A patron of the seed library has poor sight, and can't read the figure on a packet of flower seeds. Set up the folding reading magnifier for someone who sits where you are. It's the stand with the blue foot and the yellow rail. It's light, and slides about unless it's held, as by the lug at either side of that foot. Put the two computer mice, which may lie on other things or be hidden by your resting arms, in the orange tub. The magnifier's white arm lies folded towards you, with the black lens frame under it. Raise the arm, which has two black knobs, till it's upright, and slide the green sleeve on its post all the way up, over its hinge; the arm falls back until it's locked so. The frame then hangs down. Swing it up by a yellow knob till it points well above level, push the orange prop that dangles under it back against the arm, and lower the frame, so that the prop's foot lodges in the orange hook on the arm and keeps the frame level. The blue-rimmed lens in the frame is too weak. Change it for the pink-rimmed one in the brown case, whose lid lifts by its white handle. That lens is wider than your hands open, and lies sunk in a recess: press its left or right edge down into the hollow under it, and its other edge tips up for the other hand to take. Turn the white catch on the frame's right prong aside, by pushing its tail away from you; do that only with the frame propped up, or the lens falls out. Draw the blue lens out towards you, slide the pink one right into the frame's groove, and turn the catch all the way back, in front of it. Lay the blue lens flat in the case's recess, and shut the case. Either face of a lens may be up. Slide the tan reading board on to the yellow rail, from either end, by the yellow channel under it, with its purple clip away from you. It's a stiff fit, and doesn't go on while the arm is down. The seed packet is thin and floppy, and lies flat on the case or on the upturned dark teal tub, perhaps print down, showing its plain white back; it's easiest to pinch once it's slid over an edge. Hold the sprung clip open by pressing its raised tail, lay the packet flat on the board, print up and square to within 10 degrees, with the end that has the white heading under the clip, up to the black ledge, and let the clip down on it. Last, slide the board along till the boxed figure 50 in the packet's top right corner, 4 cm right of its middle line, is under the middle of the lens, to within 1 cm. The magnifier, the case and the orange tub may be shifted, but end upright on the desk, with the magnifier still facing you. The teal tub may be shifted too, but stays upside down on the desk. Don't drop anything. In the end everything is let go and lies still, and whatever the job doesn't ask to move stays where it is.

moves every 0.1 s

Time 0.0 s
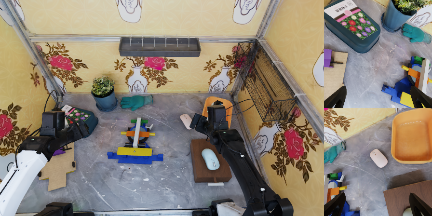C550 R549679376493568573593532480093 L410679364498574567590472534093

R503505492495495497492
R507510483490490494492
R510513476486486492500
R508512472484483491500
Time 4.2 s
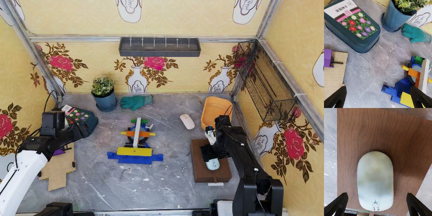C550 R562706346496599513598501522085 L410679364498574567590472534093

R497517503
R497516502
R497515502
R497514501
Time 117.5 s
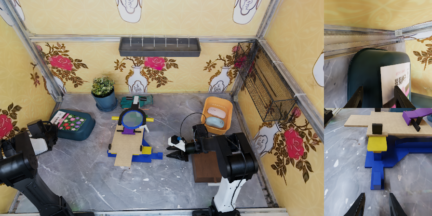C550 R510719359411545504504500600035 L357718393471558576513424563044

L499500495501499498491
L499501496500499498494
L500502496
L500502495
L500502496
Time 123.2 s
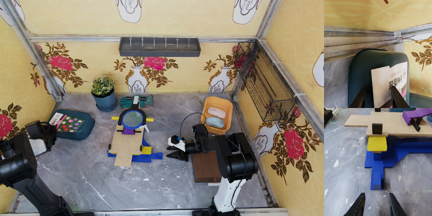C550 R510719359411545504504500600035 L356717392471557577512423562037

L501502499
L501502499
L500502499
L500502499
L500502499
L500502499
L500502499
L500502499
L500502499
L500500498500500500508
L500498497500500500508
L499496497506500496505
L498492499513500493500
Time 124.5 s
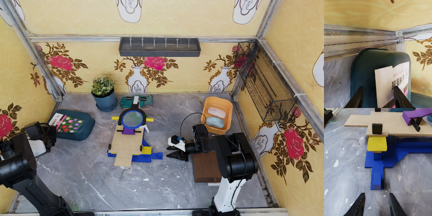C550 R510719359411545504504500600035 L356718390473557577509422562044

L497490500519499489500
L496487503522499488500
L496485506524498488500
L495483509526498488500
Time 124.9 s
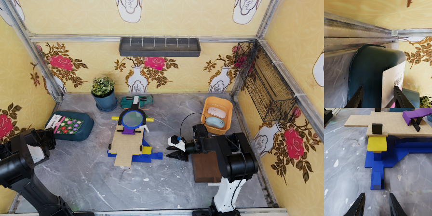C550 R510719359411545504504500600035 L356719388479549585496413549044

L495482511522499493500
L494481511516499497500
L494481511512500501500
L494481510510499503500
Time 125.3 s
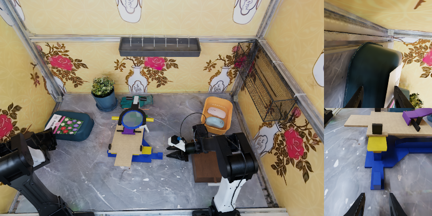C550 R510719359411545504504500600035 L357719388481543588488410542044

L493481510509499504494
L493481510509499504494
L494481509508500504488
L494483508507500504488
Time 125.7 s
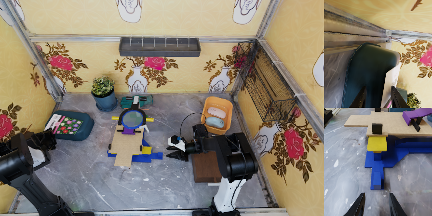C550 R510719359411545504504500600035 L356718389480541589488409539033

L495484507506500504488
L496488506505500503488
L497489506504500503488
L498491504503500502488
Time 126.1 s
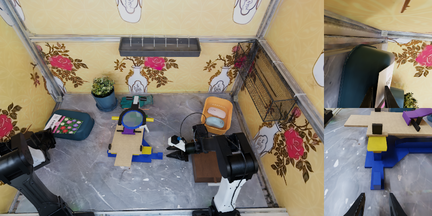C550 R510719359411545504504500600035 L355716390479537590490407536015

L499494503502500502491
L500496501501500501493
L501500500500500500494
L501501500499500500495
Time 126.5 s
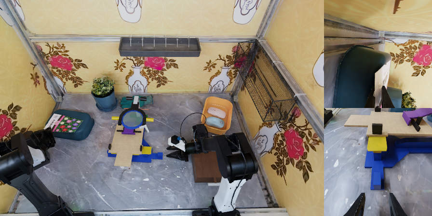C550 R510719359411545504504500600035 L355714391479535591491406534009

L501501499499500500495
L500501499499500500495
L500492500499500500504
L500484501
L500475501
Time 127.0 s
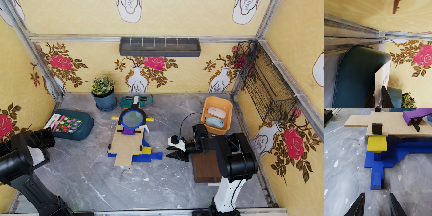C550 R510719359411545504504500600035 L355713391479536591491407535009

L499468501
L499474501
L500485500
L501496499
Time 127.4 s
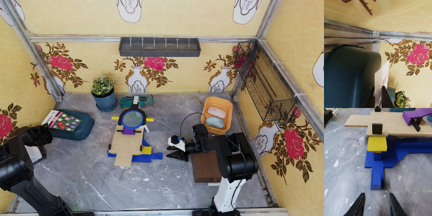C550 R510719359411545504504500600035 L354706392479535591491406534009

L501498499
L500495499
L500494499
L500493500
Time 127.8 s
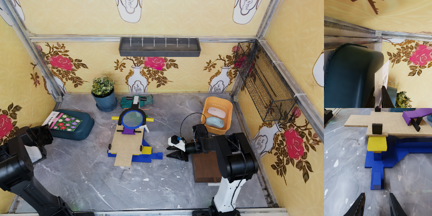C550 R510719359411545504504500600035 L354707391479537591490407536009

L500493500
L499495501
L499498500
hold
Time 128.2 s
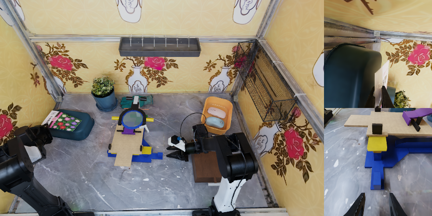C550 R510719359411545504504500600035 L354706391479536591491407535009

hold
R493478499500499503525 L502488492
R487456500499498506525 L504476483
R480436500499497508513 L507467475
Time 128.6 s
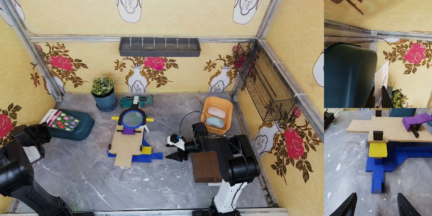C550 R508713359410543503503499600059 L355699390478534592493406533009

R478426500498497511500 L508469469
R480435496494497510500 L515486473498503501500
R483447493491497509500 L523500479498506503500
R484453494490497509500 L529506484499509506500
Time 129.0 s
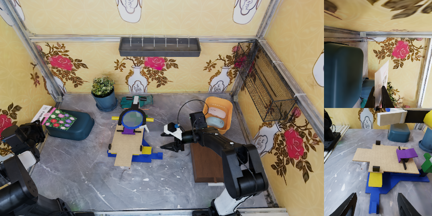C550 R502693360407535502501497600059 L357687382477528593498404529009

R489468494492498507500 L522509489499508505500
R488465495493497507500 L522499491502508508500
R486461496495497507500 L525491492505509510500
R483451497496496509500 L529486490507510512500
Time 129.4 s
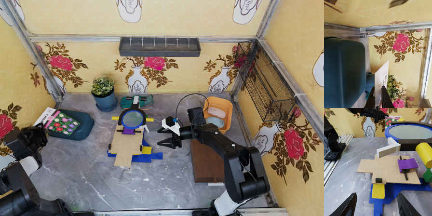C550 R498684360405531498499502600059 L363686379480526595507404528009

R488461497497497508500 L523489494506508510500
R487460497497497508500 L522488494506508511500
R485459499497497509500 L524488493506509511500
R480451499498496510500 L529486490507510513500
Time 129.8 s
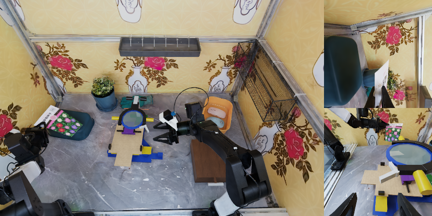C550 R493674359403525495497506600059 L369681376484518597519404521009

R485458500500497509500 L523489493506508510500
R485457500500496510500 L523489493506508511500
R483455500500496511500 L524490492506509511500
R478449500500495512500 L529488490507510513500
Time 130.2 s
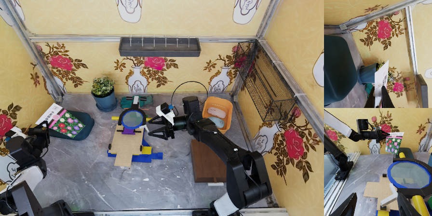C550 R488664359402517492493508599059 L374675374489510599531406513009

R483458500501496510500 L523491493505508510500
R482458501501497510500 L523490493505508511500
R480458502499497511500 L524490492505509511500
R475453502499496513500 L528489489506510513500
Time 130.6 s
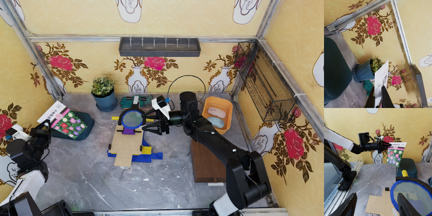C550 R482653358401507488489508599059 L380669372495502600542409504009

R481463504500497510500 L523494492504508510500
R478466505499497512500 L524494492505509511500
R473467505499496514500 L526493491505509512500
R469466505499496516500 L528491490505510512500
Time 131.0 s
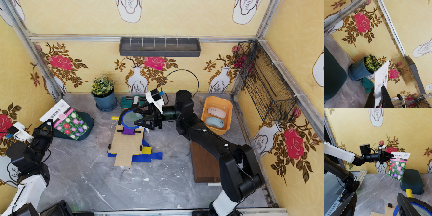C550 R474645358402497482482509598059 L386664369502495600552415495009

R464470505498496519500 L533485488507511515500
R462472506498497523500 L535485487507512516500
R469476505499499520500 L529494490504510513500
R484480504499501515500 L529496490504510514500
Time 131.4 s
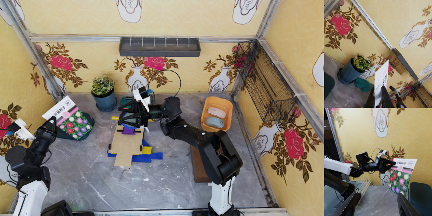C550 R461643358405483475473511596059 L395654365513485598565426480009

R499479504501503511500 L531496490503511515500
R503479505502504509500 L526500492502509512500
R502485507501504507500 L528495490503510513500
R500490508500504505500 L530491490504510515500
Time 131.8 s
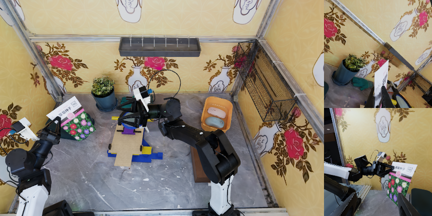C550 R462639357406478475472507596059 L403650361523481595572438470009

R500492509499504504500 L526493493503509512500
R499495508499504503500 L528486491505510514500
R499500506499502502500 L529483490506510516500
R499502505 L524488493504508513500
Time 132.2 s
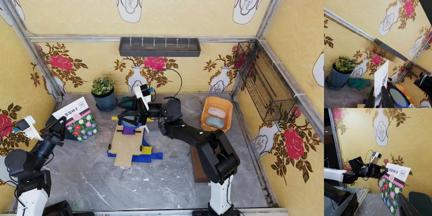C550 R461637359406475477475506597059 L412643358534478591577452459009

R499503503 L527485490505509515500
L529485490505510516500
L524490493504508513500
L524490493504508513500
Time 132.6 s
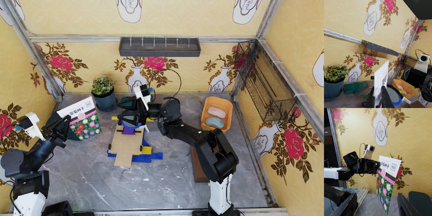C550 R461637359406474478475507597059 L420636353546476586580468449009

L522493494503508513500
L523490494503508513500
L516494496502506510500
L514497497501505508500
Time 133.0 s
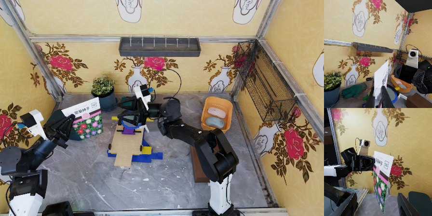C550 R461637359406474478475507597059 L426631351554477581579481442009

L512501498500504507500
L513499498500505507500
L512497498501504506500
L510498499500504505500
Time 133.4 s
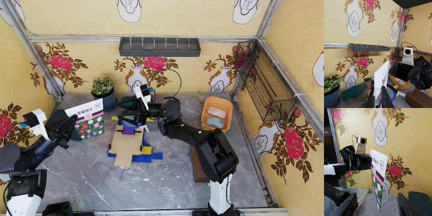C550 R461637359406474478475507597059 L430629349558478578578488439009

L509500500500503505500
L508500501499503504500
L508500501499503504500
L507501501499503503500
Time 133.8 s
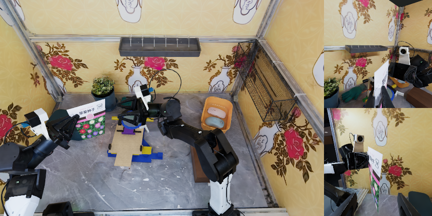C550 R461637359406474478475507597059 L432627348561479576577493437009

L504503503498502502500
L503505504497502501500
L502505504497502501500
L502505504497502500500
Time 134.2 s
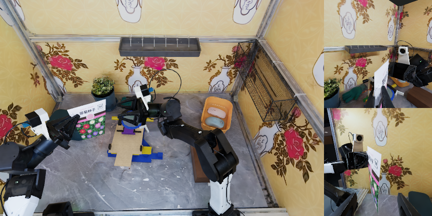C550 R461637359406474478475507597059 L432627348561479576577494436009

L502505504497502500500
L502505505497501500500
L501504504
L501503503
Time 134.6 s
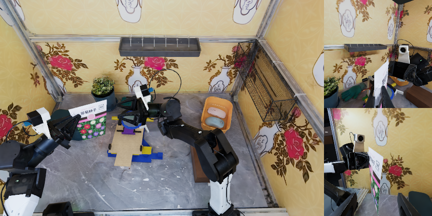C550 R461637359406475477475507597059 L433628348562481576576493436009

hold
hold
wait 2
R490494500500499498500
R481490500500498496500
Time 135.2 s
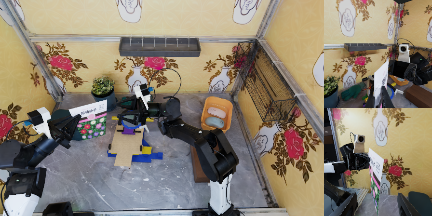C550 R461635360406475477475506597059 L433628349562481576576493436009

R482492500499498496500
R478499498497498495500
R477506498496498494500
R476505499496498494500
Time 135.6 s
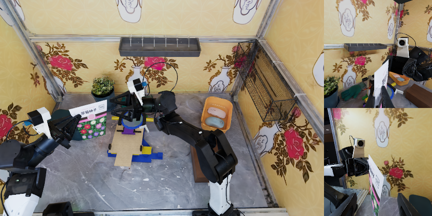C550 R456630359406477475473505596059 L433628349562481576576493436009

R481507501497499495500
R482511502496500496500
R483515503496501496500
R482513503496501497500
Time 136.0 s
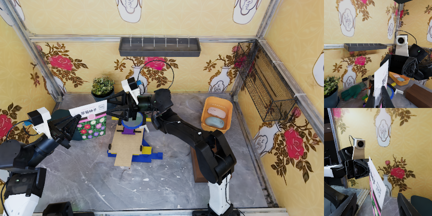C550 R452630357406479473472506596059 L433628349562481576576493436009

R483510503496501498500
R483508504497501498500
R484508503497502498500
R484509503497502499500
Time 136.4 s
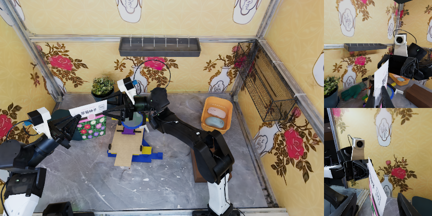C550 R450629357406480473471506595059 L433628349562481576576493436009

R487510504496502499500
R490509505497502499500
R492509506497502499500
R493508505497502499500
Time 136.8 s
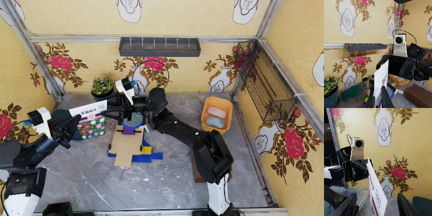C550 R448630357406480473471506595059 L433628349562481576576493436009

R493509505497502499494
R493509505497502499494
R493508504498501499488
R495506502498501499488
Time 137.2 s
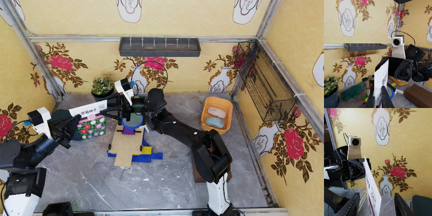C550 R447632358405480474472509596047 L433628349562481576576493436009

R498503501499501500488
R500499500500500500488
R501499499501500500488
R501499499501500500488
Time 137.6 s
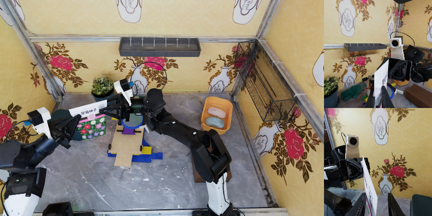C550 R446632358405480475473509596030 L433628349562481576576493436009

R501499499501500500488
R501499499500500500488
R501499499500499500488
R501499499500499500490
